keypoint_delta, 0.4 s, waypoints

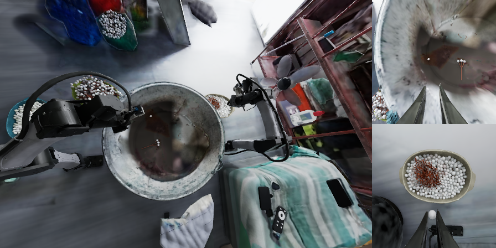R 426 628 334, -10 97 24, 99 11 -2, 12. L -159 526 159, 39 86 32, 39 16 -91, 22. Camera 850, 18 95 26, 98 -19 0

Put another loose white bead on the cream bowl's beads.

R540570541526510465513505453 L552565476478514464475521474
